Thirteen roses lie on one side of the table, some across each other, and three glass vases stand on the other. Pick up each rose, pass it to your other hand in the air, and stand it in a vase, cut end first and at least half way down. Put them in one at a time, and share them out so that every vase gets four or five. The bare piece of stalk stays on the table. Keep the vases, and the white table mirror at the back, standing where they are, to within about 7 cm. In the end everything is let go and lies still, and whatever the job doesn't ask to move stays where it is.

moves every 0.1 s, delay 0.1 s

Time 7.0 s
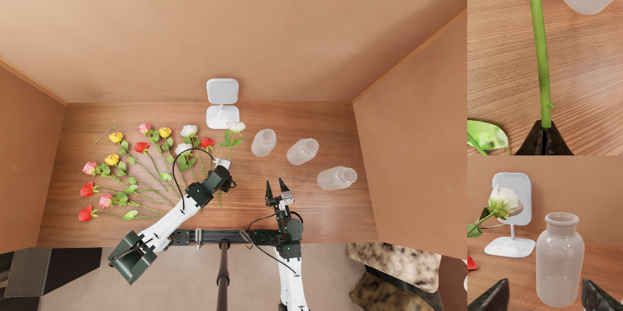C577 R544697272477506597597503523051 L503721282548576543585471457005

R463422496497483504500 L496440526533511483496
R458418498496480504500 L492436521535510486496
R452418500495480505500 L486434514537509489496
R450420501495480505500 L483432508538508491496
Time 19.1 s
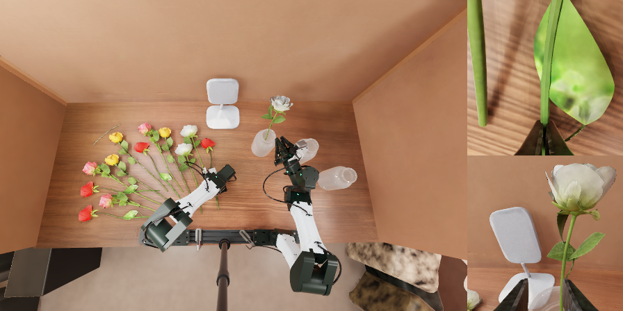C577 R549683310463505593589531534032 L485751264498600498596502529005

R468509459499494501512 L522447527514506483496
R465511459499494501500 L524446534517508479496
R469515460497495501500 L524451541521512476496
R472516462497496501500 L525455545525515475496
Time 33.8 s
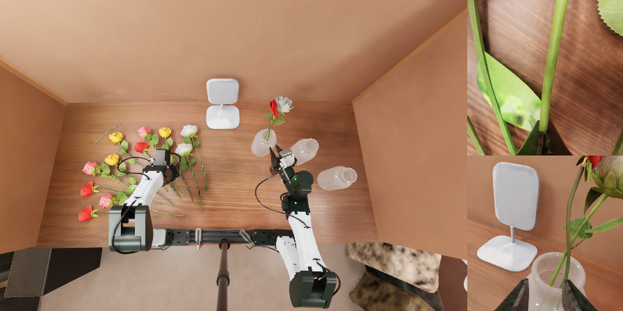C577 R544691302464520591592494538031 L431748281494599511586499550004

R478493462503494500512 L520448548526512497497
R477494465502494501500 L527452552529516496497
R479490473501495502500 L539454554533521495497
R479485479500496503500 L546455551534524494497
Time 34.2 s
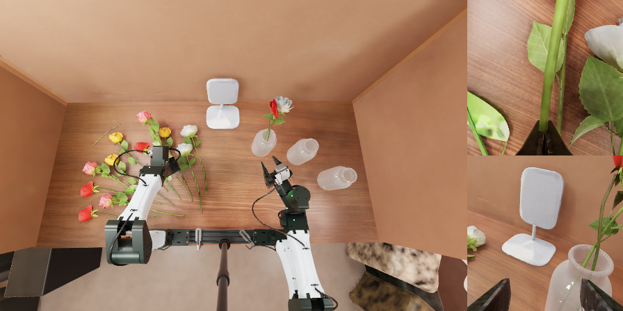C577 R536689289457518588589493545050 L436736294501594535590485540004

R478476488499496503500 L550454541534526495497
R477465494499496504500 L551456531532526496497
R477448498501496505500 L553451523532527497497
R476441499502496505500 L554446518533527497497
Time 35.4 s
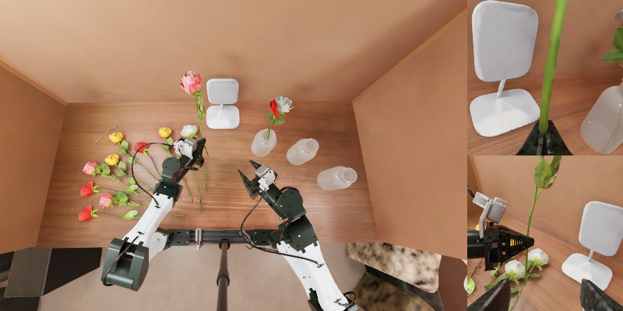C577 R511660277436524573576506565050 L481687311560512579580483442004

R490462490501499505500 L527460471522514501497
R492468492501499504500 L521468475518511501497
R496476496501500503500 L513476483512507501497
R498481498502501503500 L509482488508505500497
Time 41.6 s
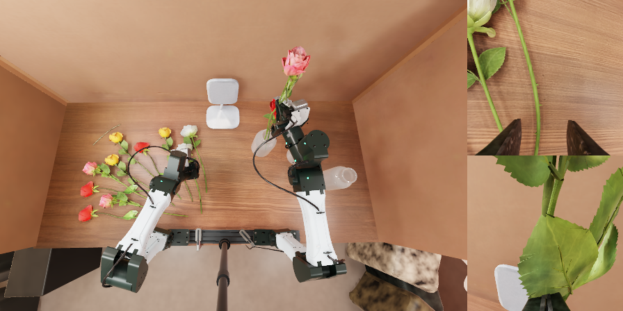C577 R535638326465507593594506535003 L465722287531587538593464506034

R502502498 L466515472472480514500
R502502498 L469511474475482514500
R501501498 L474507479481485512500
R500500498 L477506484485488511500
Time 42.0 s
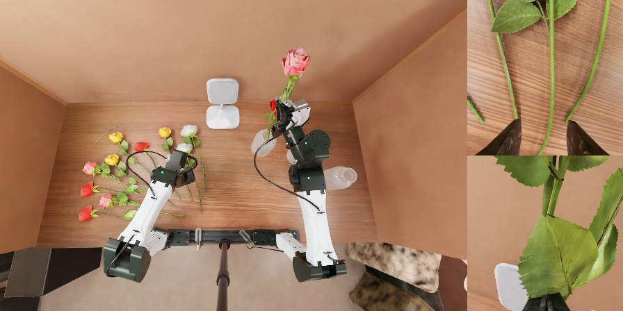C577 R536638326464507593593505536003 L456725275513598512594484530034

L482505491491491508500
L486506496494493506500
L489506498496495505500
L490506499496496504500
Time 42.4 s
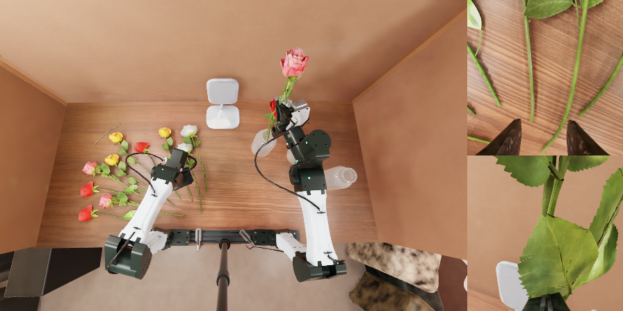C577 R536638325462507592593504537003 L453725272507600505593492537034

L491507499496496504500
L491507499496497503500
L491507498496497503500
L493505498497498503500
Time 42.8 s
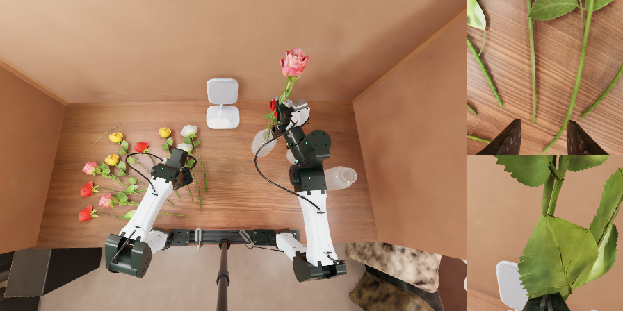C577 R536638325462508592593504537003 L452726272505600504592494539034

L496503499
L498502500
hold
hold
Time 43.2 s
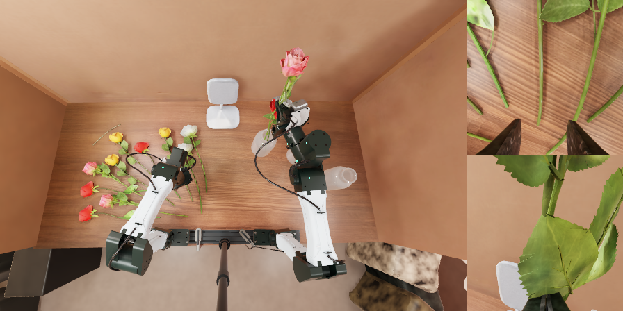C577 R536638325462508592593504537003 L451727272503600502592496540034

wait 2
R501500500 L500502500
R502502500 L500505500
R502507501 L499512500
R503513501500501500498 L498519498499499499500
R502525501 L497528495
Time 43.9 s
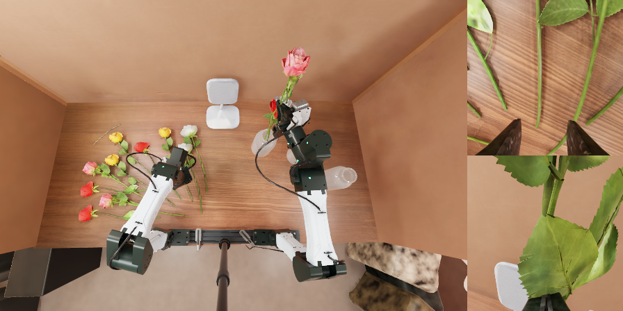C577 R536638325463506593593504537003 L451727273503600504591496540034

R502539501497501499498 L496535490496499500500
R501550501496500498498 L497538489496500500500
R500554500496500498498 L498538488496500500500
R501559499495500497498 L498536488496500500500
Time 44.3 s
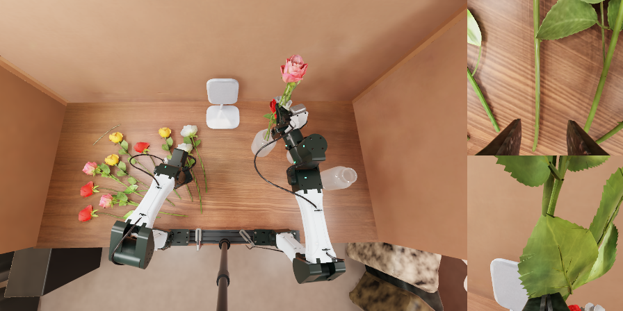C577 R537645326464505593593503536003 L450737275503600505591495541034

R501562498495500497498 L499534488496500500500
R502565498495500496498 L499530488497500500500
R502568497495499496498 L499527487497500500500
R502570498495499496498 L499522487496500500500
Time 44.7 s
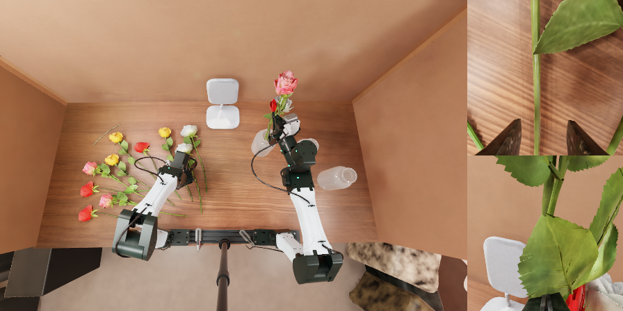C577 R538661326465507593594501535003 L450746274503600505591495541034

R501573499493499496498 L499519488496500500500
R499574500492499496498 L500515489497500500500
R498573500491499496498 L500512488
R498562499492498497498 L500510488
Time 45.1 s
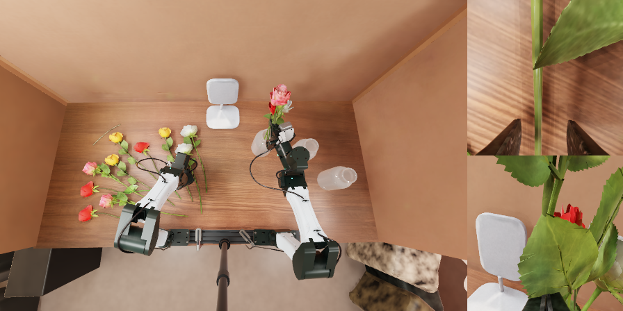C577 R539676326466508594594497534003 L450750274503600504591496542034

R498553498493498497498 L500508489
R498541497494498498498 L500508489
R497536496493498499498 L500507489
R497531495493499499524 L500508489
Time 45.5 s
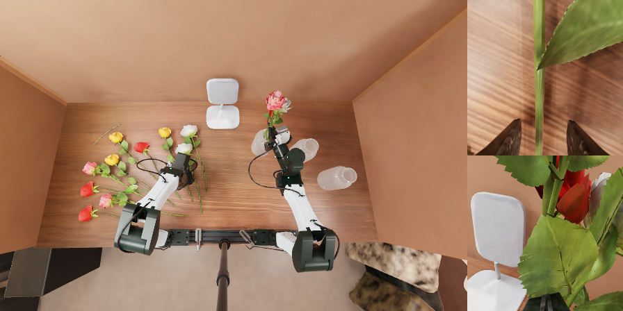C577 R540685327466510594594495535003 L450750274503600504591496542034

R497529495494499499524 L501505492
R499527492494499499515 L501503496499501499466
R500526489494499500500 L501501498500501499466
R503523483494499500500 L501501498500501499490
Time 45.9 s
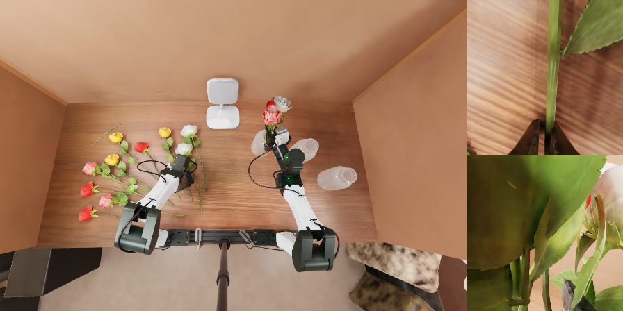C577 R540687326466511593594496535025 L449752272503600502591497542006

R506517477495499500500 L502500498
R508510469497498500500 L501500498
R509507464 L501499498
R505509460497497500500 L501494498
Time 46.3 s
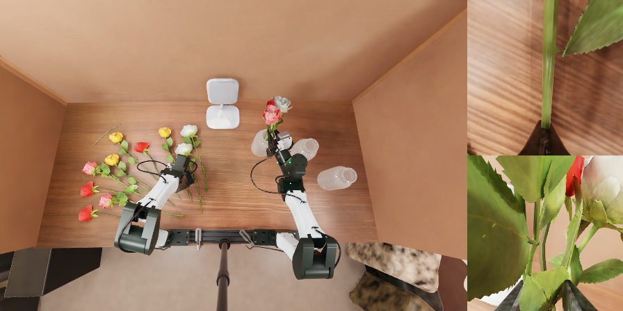C577 R543687320467513594594496534025 L449752272503600502591497542002

R500511459497497500500 L501488499
R490511459497495500500 L502476502
R484512461497495500500 L504465506503501498499
R475512461497494500525 L509457520510504496499
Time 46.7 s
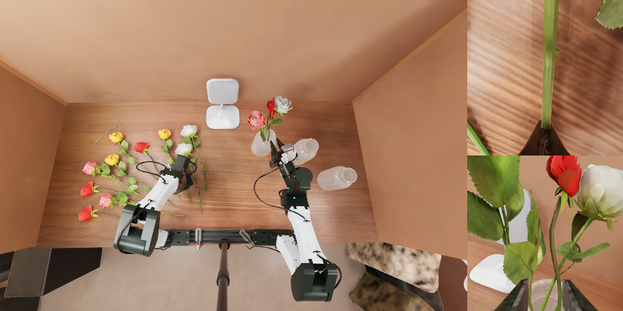C577 R544685308466512593594496535025 L448750268501600497591500542002

R467512461497493500525 L514452531516507494499
R465514461497493501512 L520454539522512492499
R469515462497495501500 L525458543525515490499
R473517464495496502500 L532461547530520489499
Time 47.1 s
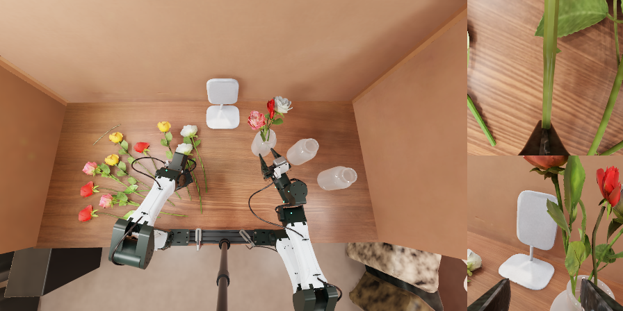C577 R533682295457510590590495544050 L451740275506599510592490537002

R475517465495497502500 L538461549533523488499
R478512471495497502500 L540458543534525489499
R481508477494497502500 L539460533532526492499
R483498486493497501500 L538458524531526494499
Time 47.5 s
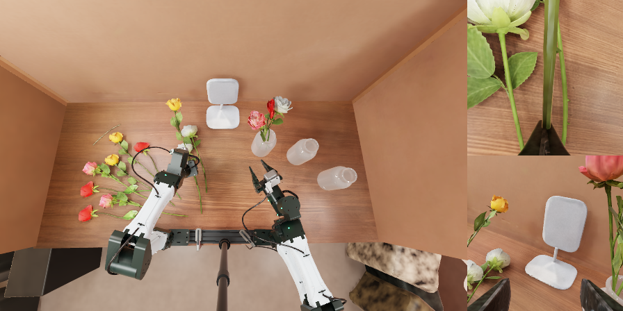C577 R523680283450509586586496550050 L463729293524587543594469511002

R482485491494496501500 L538454521532526495499
R482465496496496502500 L537448516534526496499
R481457497497495503500 L537444512535526497499
R480458497496495502500 L535441504535525499499
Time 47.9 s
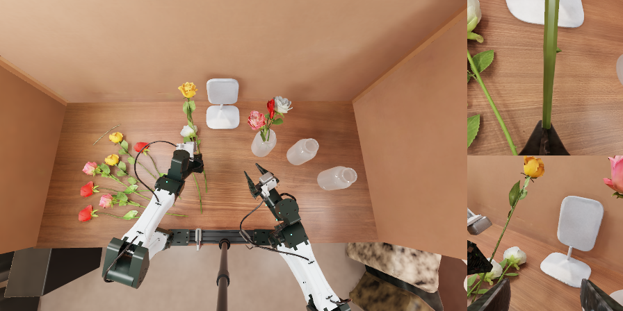C577 R518673279445513583583498555050 L474715303542564564590464476002

R479463496494494501500 L535440499536524500499
R480463494494494501500 L533438492537522501499
R481462492495494502500 L531438487537521501499
R483466491496495502500 L526444483533518502499
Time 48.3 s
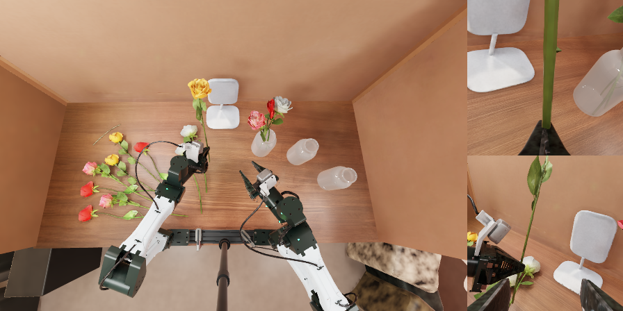C577 R513658277439517578579501561050 L484696306559534573581477446002

R484472491496495501500 L521450482530516503499
R487482494496496501500 L517461482523513503499
R490488497496497501500 L514468484519510502499
R492497499496498500500 L510478487513507502499
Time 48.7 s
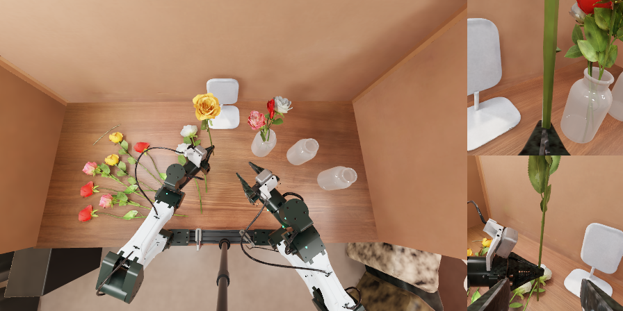C577 R509647273435518574576503565050 L490683303568512572573494432002

R492502499497499500500 L507485490508505501499
R492505500497499500500 L505488492505504501499
R494506501497499500500 L505487492505504500499
R495506502 L505486493505504500499
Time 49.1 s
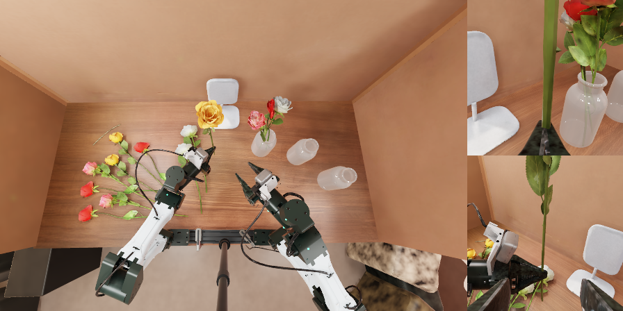C577 R509645273435518573575503566050 L491681301570510570571498430002

R495506501 L505487493505503500499
R495505501 L504488494504503500499
R497503501 L503492497503502500499
R499502501 L501496499
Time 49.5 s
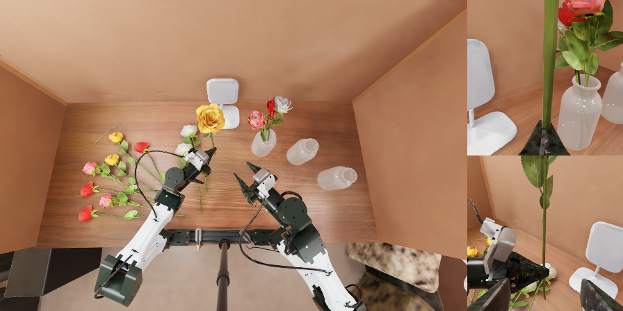C577 R507647273434520573575505566050 L492679300572507569569500428002

L501497500
L500498501
L500498501
L500498501
L500498501
L500498501
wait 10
R497499503501500501500
R493499506503500502500
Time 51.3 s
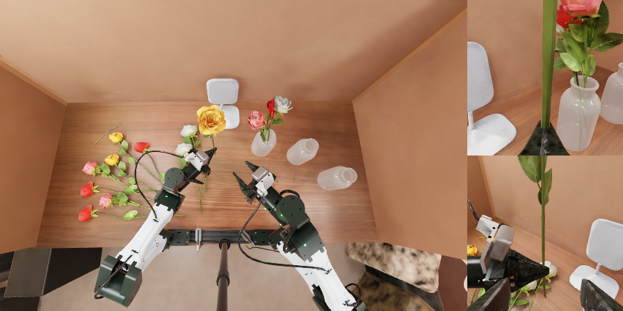C577 R507648274434521572575505566050 L492678299573507568568501427001

R485499516505500504500
R478506524504500505500
R470513533503500505500
R463520539501500504500
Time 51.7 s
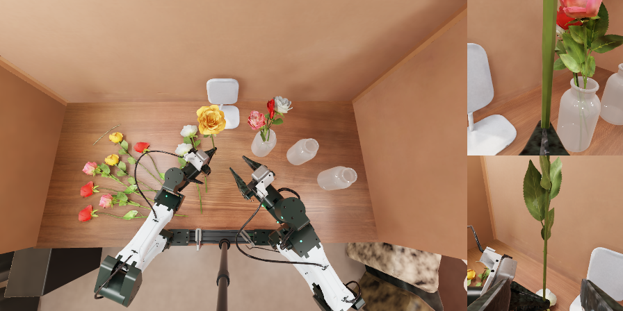C577 R503639278432504574574503568050 L492678299573507568568501427001

R462521540500501503500
R463522539499501501500
R470516533498501501480
R474511530498501500480
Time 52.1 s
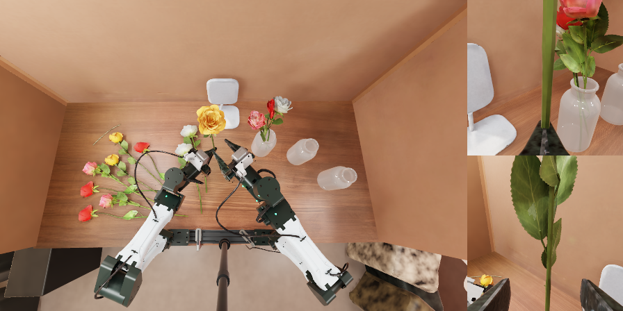C577 R490645291432500573573504568045 L492678299573507568568501427001

R481498522500501501490
R487491515
R493491509
R496493507
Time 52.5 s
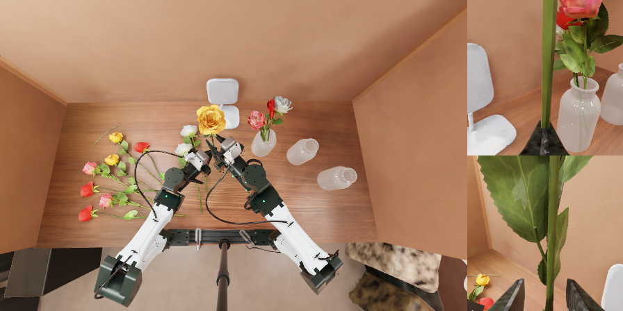C577 R484647298432502573573504568031 L492678299573507568568501427001

R497495505
R498495504
R498495504
R498495504
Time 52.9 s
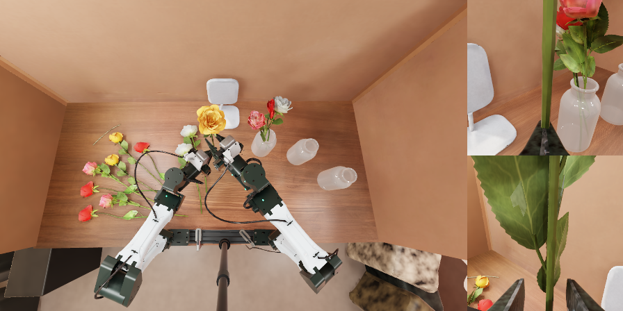C577 R483647299432501573573504568031 L492678299573507568568501427001

R498497503500501501470
R499499502500501501470
R500499501499500501491
hold
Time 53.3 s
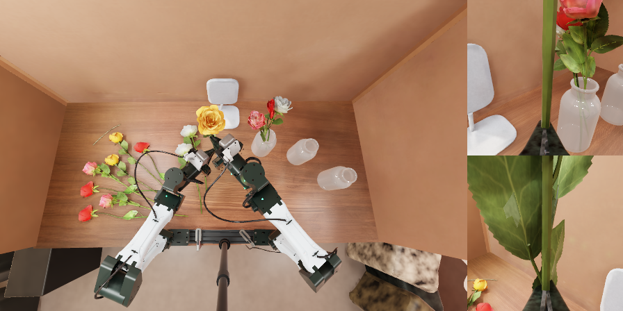C577 R483646299433501574574504567002 L492677300573506568569501427001

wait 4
L497500496500500500534
L494500493500500500534
R505494497 L488501489498499500519
R509490495 L484504484496499500500
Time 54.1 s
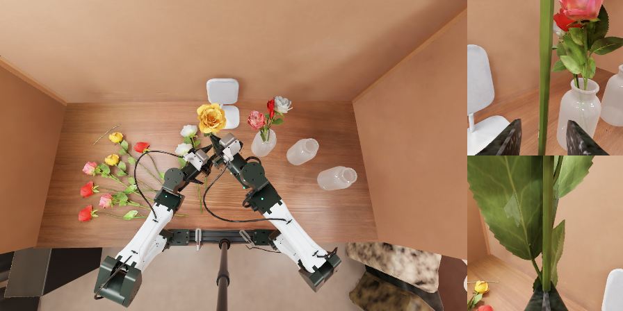C577 R483645300433500574574506567001 L492677299573506569569501427034

R520481496501501499499 L482513485490497499500
R531472496503502500499 L481525489484496499500
R549466501504505501499 L485539497475493498500
R560465504504507501499 L489545504469491498500
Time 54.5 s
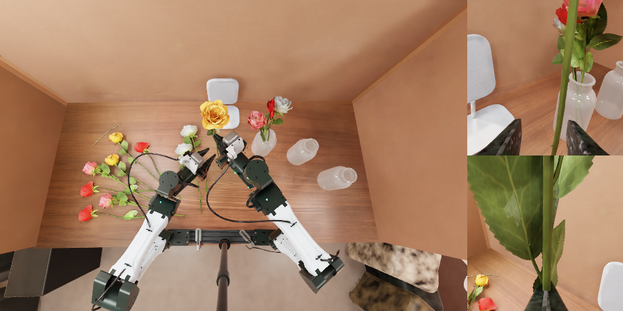C577 R488643300434505575575507565001 L488678295571513569570494429034

R569474510503509501499 L493546509466487499500
R572483515502510501499 L495541514466484499500
R575491515500510500499 L494539513466481501500
R576495513499510500499 L494541508466480503500
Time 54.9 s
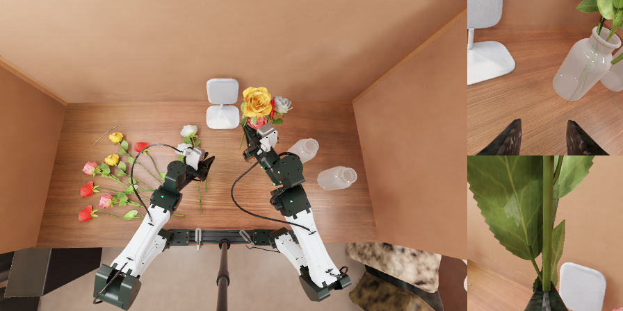C577 R512637306446504584584508554001 L486696297563543564578470444034

R573494507500509500499 L492541503467478506500
R568492503501508501499 L490540499469477509500
R552492505501506500499 L486538495470476512500
R538494509501505500499 L484536492472476514500
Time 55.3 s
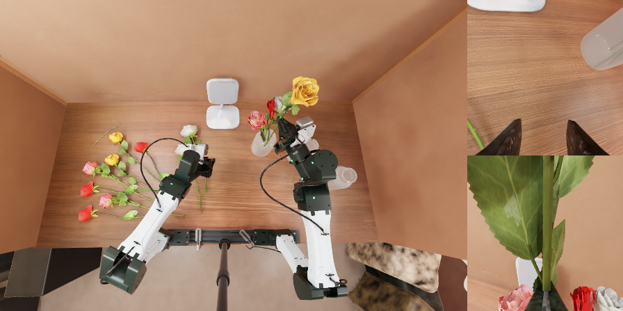C577 R538637312459506591591511540001 L484711295546573550589462474034

R518498520 L481531488474476517500
R507506531499501500499 L479527485476476519500
R498510533 L479520486481479519500
R493509529 L480515488485481518500
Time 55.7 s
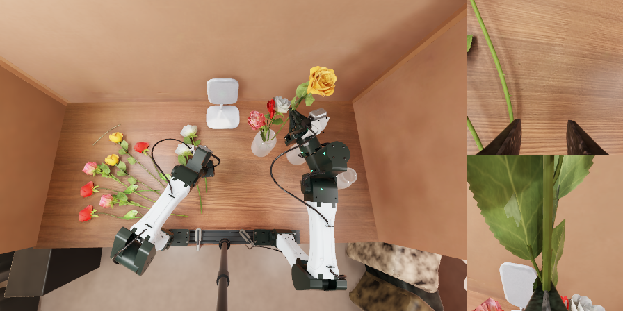C577 R545636320462505592592512537001 L479721288520594529597478504034

R493503519 L483510491490485515500
R493500512 L486507494494489513500
R498498506502502498500 L489504497497493509500
R501498503502502498500 L491503499499495507500
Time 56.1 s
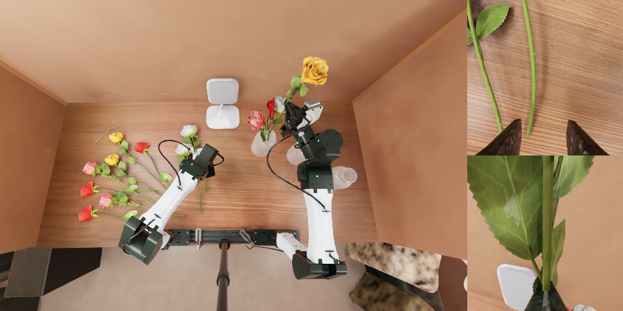C577 R542638326461506592591513538001 L475724284505598518598492519034

R502499501501502498500 L493503499500497505500
L493504498500498505500
L493504497499499505500
R501501501 L493504497499499504500
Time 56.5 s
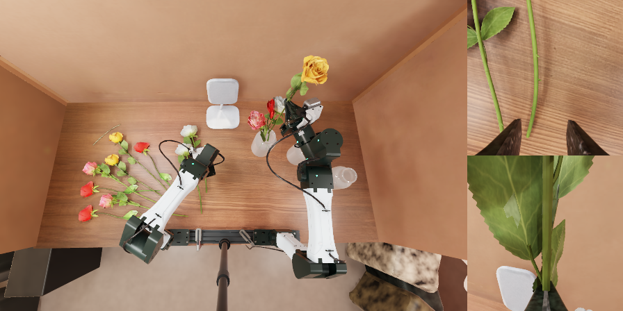C577 R542637326461505592592513538001 L475724285503598519598493521034

L495504498499499503500
L496504498
L497503498
L498503497
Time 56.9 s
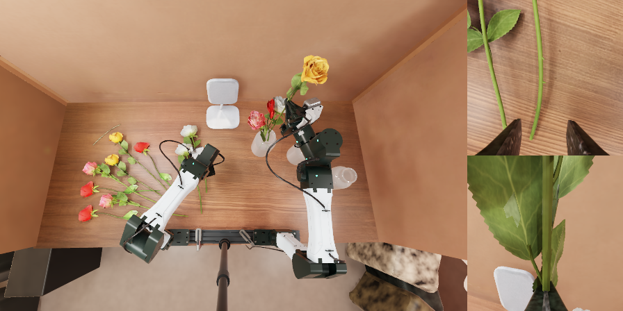C577 R543637327463506593592512537001 L474724285500598519598496522034

L499502497
L499502498
L499502498
L499502498
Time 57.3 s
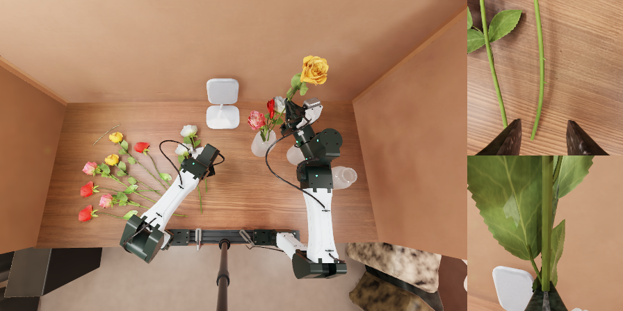C577 R543637327463506593592511537001 L474724285500598519598496522034

L499502498
L499502498
L499502498
hold
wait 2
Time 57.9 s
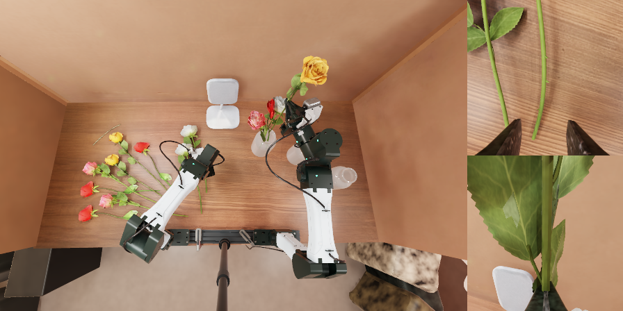C577 R543637327463506593592511537000 L473725284499598519598497522034

hold
R501502500 L500502500
R501504500 L500505501
R501510500 L500511501
R502516501 L500517503500501500500
R502528501 L499524504
R503534501498500501500 L498528505
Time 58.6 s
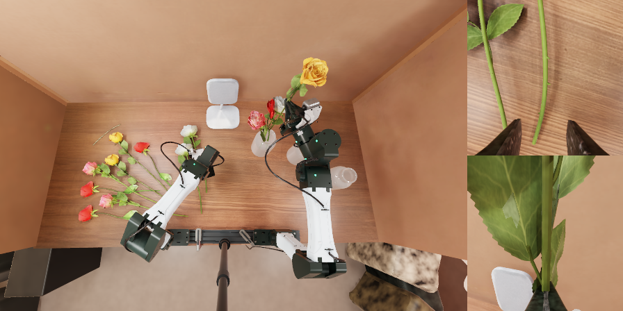C577 R543639327463504593592511537000 L473729284499598518598497522034

R503540500 L497530505499502500500
R503542500497500502500 L497531505
R503547500496500502500 L497529505
R504550500496500503500 L497527505
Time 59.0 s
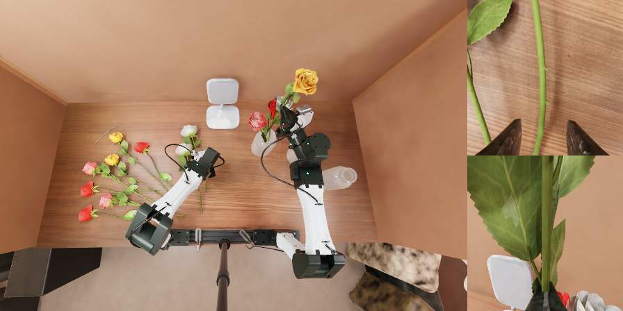C577 R542651329463505593592511537000 L473739285499598518598497520034

R504557501495500503500 L497523505
R504564502493500504500 L496521505
R504569501492500504500 L496516505
R504570500491500504500 L497513505
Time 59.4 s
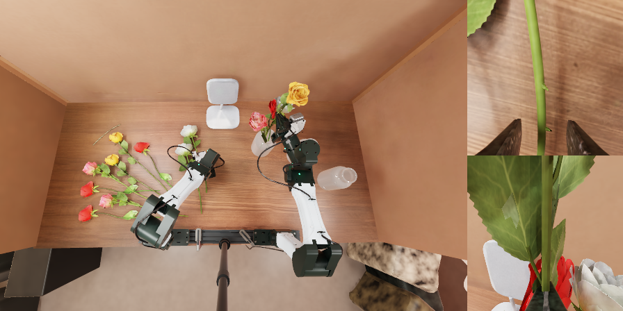C577 R542666329463504593592512537000 L473747286499598518598498520034

R504564497492500504500 L498509505
R504557496492500504500 L498506504
R504547495493500504500 L497504503
R504539495494500503500 L498502504
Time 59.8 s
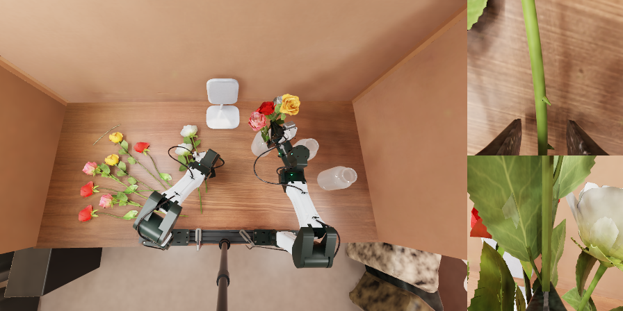C577 R541683329462507592592516536000 L473750286498598517598498520034

R504529495495500503500 L498502504
R504523496495500502500 L498501504
R504517496496500502526 L498501504
R505513496497500502526 L499501503
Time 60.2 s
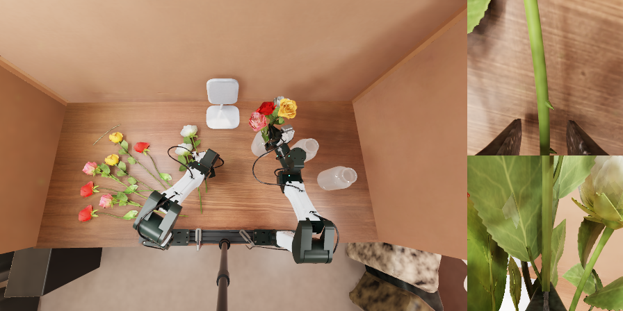C577 R541689328462509592592518536005 L472750287498598518598498520034

R506512493497500502516 L501501501500501499466
R508512491496500502500 L501500501500501499466
R511509485497500502500 L501499501500500500491
R513504480
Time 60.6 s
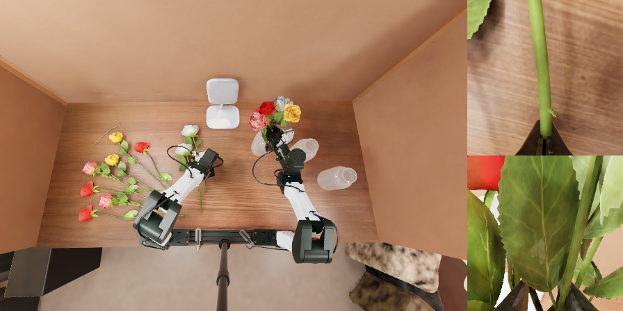C577 R542691327463510592592519535025 L472750287499598518598497519004

R515498471 L500496500
R516494466 L500492500
R513494462 L501481502
R509496461 L502470503
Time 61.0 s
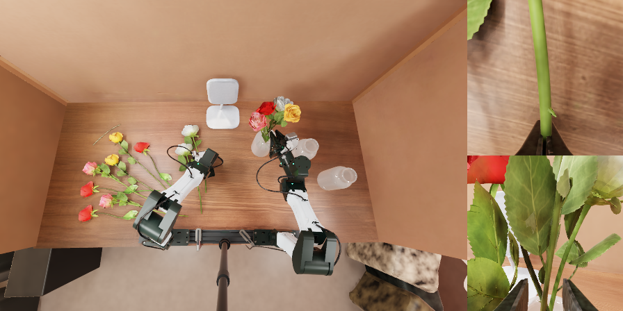C577 R546690320464510593592519534025 L472750287499599517598498519004

R499497460499496501500 L505451508503500498497
R493497460500496501500 L507436513507500496497
R484497461501495501524 L510418519511500494497
R477498462500495501524 L510408519513500494497
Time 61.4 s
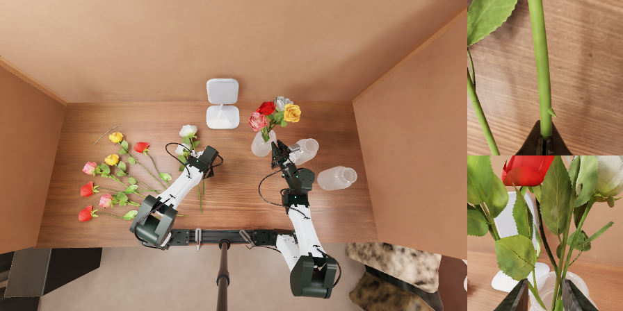C577 R545687308462509592591519536032 L471740285496599511598502519004

R471501461500494502512 L510410518515502493497
R472501461500495502500 L509415517516503492497
R476504462500496503500 L512429518519506489497
R479505464499497503500 L515440520521509487497
